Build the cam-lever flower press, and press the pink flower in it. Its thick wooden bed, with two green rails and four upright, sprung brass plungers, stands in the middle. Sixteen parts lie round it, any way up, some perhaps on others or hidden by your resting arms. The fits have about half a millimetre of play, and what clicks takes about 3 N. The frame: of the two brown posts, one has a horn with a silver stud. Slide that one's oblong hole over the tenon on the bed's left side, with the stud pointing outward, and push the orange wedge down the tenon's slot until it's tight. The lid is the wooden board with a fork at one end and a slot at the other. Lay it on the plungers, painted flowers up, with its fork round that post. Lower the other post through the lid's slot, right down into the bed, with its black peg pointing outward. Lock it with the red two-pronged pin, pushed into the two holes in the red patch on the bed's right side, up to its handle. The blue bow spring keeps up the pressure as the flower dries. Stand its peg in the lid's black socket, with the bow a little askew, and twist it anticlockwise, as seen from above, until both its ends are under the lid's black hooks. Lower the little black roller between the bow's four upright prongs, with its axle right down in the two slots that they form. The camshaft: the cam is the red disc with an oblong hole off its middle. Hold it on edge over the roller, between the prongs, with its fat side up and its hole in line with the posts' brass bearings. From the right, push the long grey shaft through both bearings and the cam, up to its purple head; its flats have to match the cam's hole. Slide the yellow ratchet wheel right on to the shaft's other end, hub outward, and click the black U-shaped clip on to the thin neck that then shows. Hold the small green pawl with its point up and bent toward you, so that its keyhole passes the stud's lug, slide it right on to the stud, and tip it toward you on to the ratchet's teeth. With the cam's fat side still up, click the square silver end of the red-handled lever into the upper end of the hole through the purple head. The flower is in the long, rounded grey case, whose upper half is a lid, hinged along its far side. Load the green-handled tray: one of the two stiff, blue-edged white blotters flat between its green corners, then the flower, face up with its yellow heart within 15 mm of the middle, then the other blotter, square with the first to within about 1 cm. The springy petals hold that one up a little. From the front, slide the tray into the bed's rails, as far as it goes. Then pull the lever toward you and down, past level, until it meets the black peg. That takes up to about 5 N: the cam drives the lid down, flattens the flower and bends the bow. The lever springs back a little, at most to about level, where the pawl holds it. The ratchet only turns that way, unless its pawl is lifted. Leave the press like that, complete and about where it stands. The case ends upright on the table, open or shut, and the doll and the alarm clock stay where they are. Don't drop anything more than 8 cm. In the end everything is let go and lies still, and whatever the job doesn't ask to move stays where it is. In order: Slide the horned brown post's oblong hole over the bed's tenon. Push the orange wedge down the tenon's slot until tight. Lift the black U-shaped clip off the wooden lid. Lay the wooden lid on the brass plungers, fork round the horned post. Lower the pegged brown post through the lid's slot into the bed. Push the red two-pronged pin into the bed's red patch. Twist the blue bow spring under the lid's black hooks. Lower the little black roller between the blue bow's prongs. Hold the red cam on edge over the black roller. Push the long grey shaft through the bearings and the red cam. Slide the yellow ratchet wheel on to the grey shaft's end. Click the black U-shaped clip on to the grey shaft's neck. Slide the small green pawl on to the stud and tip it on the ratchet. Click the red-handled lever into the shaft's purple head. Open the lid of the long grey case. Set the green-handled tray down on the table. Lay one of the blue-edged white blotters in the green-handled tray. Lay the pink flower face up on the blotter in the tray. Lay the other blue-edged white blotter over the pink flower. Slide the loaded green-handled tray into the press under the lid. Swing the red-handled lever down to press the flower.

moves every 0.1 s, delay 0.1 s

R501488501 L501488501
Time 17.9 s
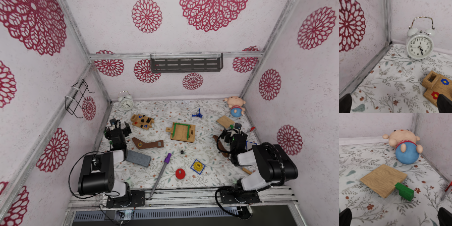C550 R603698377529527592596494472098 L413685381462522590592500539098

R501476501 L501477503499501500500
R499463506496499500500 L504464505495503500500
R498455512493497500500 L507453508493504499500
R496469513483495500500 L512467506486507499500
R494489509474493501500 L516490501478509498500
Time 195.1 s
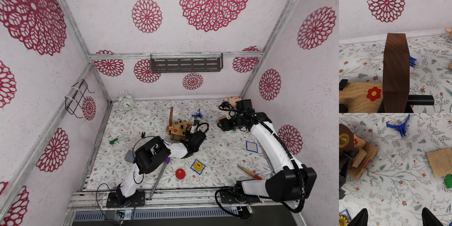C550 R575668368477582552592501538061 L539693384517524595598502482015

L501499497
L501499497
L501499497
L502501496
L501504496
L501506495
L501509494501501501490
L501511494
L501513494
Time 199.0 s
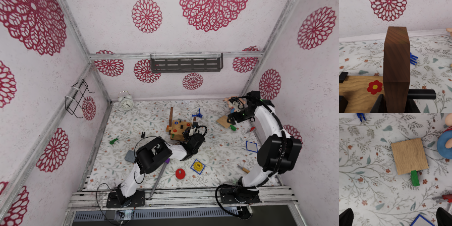C550 R602678385490591540592493539094 L538696383517522596599501483025

R531518508493497496500 L501494504
R533521504492497497500 L501494503
R533521502492496497500 L502495502
R538524504492496497500 L502495502
R531522501493497498500 L502495502
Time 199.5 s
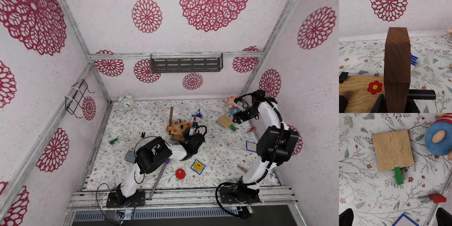C550 R615685389493594534591492541094 L538695383516522596599500483025

R531524498492497499500 L501495494
R532524497492496499500 L501494485
R538526499491496499500 L500493478501501499500
R529524496492496500500 L498492479
R530526492491497500500 L496488478
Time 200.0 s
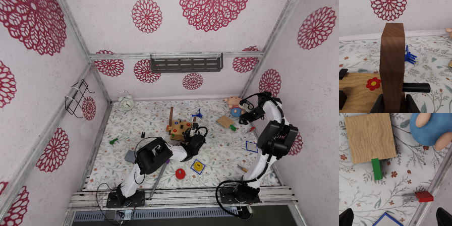C550 R629693391495596528590492543094 L539696379517522596598501483025

R527525490492496501500 L494485481
R527524492492496501500 L493485481
R523524492492496501500 L494483483
R517520491493497502500 L494481487502499497500
R513517491494497502500 L494481492502499497500
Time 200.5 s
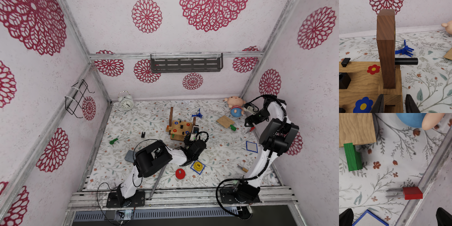C550 R639699390495597523589494546094 L538697373518523596598502481025

R511516491494497502500 L494481495502499497500
R510515492494498502500 L495483497502499497500
R509516491494498502500 L495483497502499497500
R508515491494499502500 L495484497502499497500
R508515491494499502500 L495484497502499497500
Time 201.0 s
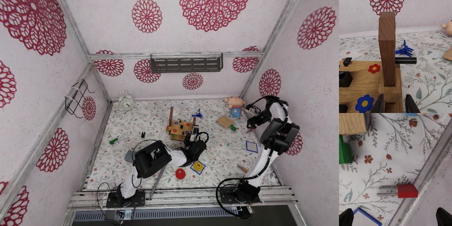C550 R642702389494598521588495548094 L538696372517523596598501482025

R508515492495499502500 L497485497502499498500
R508514492495499502500 L499489498
R505513492495499502500 L500496499
R503511493495499502500
R501510493495499502500 L500502500
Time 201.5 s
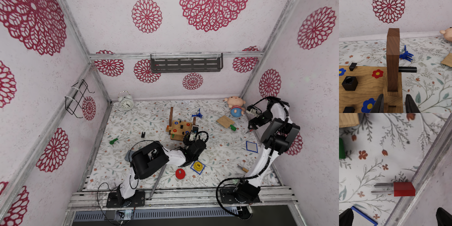C550 R645703388494598520588496548094 L537691372517521596598499483025

R501509493496500502500 L500502500
R501510493496500503500 L500502500
R501510493495500503500 L500502500
R500509494496500502500 L500502500
R499506495497500502500
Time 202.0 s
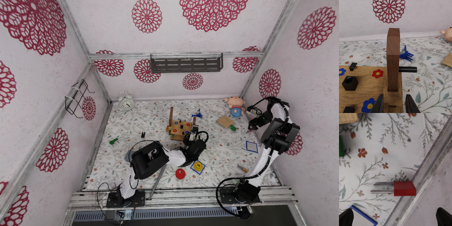C550 R645705387493598517588498548094 L537691372517521596599499483025

R499502497
R499500498
hold
hold
hold
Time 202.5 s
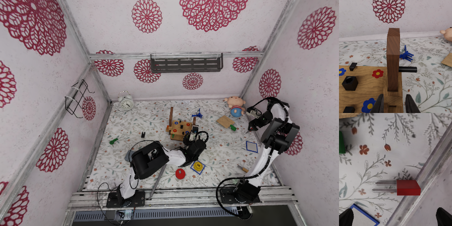C550 R645706386492599515587500548094 L537691372517521596599499483025

hold
R499509503
R498516505501499500500
R497520506
R496523504
R497521504
R498517504
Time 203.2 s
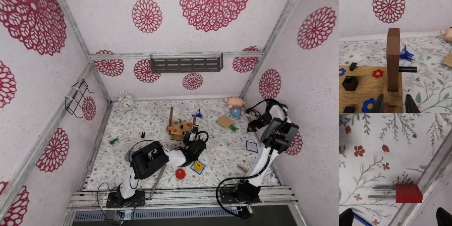C550 R645711387492599515587500548094 L537691372517521596599499483025

R498512504
R497512503
R496513502
R496514502
R496515502
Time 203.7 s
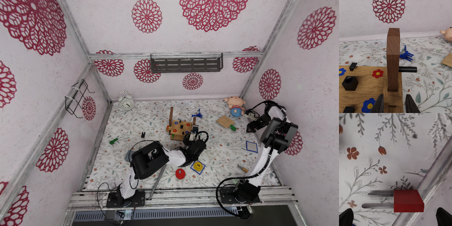C550 R645714388492598516587499548094 L537691372517521596599499483025

R496512502
R495509502
R495506502
R495506501
R495506501
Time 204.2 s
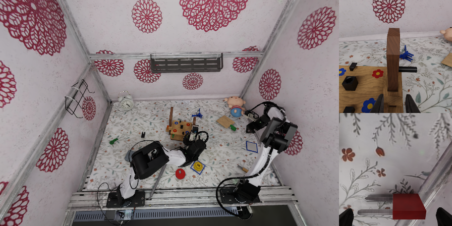C550 R646715388493598516587499548094 L537691372517521596599499483025

R495506501
R495504501
R496503501
R498502501
hold
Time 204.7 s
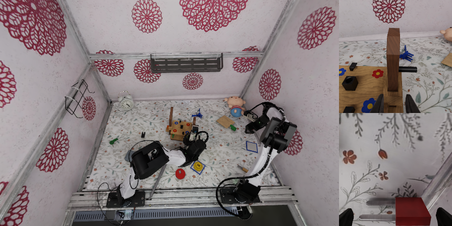C550 R644717388492598516587499549094 L537691372517521596599499483025

hold
hold
hold
R500499500501501500460
R500499500501501500460
R500499500500500500460
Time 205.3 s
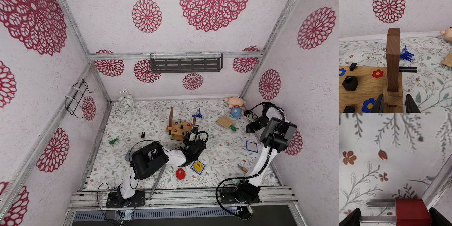C550 R644717388492598516587499549074 L537691372517521596599499483025

R500499499500500500460
R500499499500500500460
R500499499500500500460
hold
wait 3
R498487499 L496492493499504497515
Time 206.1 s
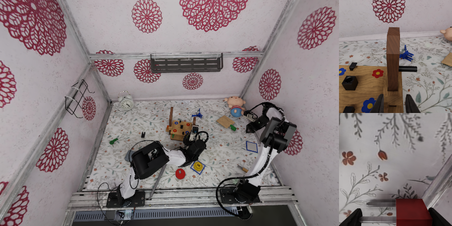C550 R644717388492598516587499549074 L537692372517521596598499483025

R496475499500500501490 L493484487498508495515
R481465498501502504490 L486472482496513490508
R466455498502503506490 L486451483497516483500
R457453499503504506490 L490447486498517480500
R452455497504505507490 L492456491498516480500
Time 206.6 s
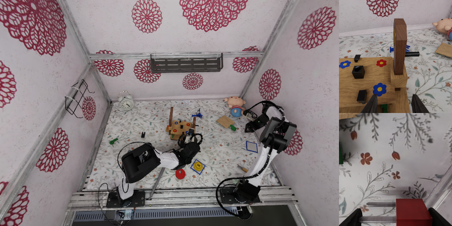C550 R637711387488598515588504547074 L531687365531525592595494469040

R453463495503506508490 L494468493497516483500
R456469492501506508490 L496473492497517484500
R458471492501507508490 L496469493499517483500
R457471491501506508490 L497464493500517481500
R456469492502506509490 L497462494502517481500
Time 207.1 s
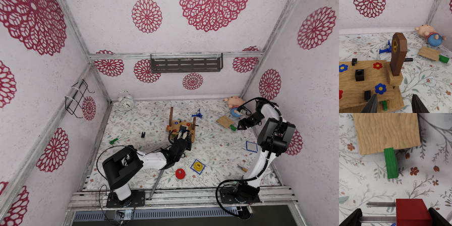C550 R619702384479596516590513542074 L526683362549525583587480455040

R456469494502506509490 L497461494502518482500
R455470495502507509490 L496460493503518482500
R454471495501507509490 L496459492505518482500
R454471496501506510490 L495458491506519483500
R455470497501506510490 L495458490507519483500
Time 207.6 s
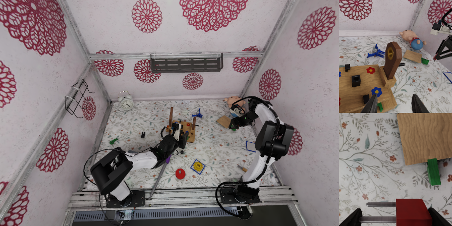C550 R601695382469594517590523537074 L522677362566518573575469441040

R456471497501506510490 L492457488508519484500
R455471496500506510490 L491456485510520485500
R454471496500506510490 L490456483510520486500
R469476497500505508490 L495461485509516488500
R469476497500504508490 L494463482510516489500
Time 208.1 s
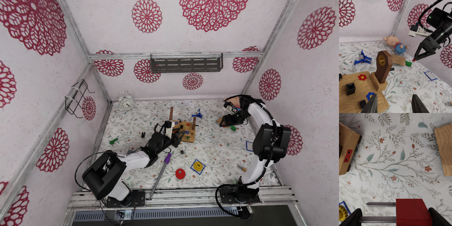C550 R584688380460590517588534532074 L517670360579507561559464428040

R467475498500504508490 L491464479511517490500
R460471498500504509490 L484464478512518490500
R453467497500503510490 L483462475513518490500
R454464497500504510490 L484463471514519491500
R456463497500504511490 L485466469515520493500
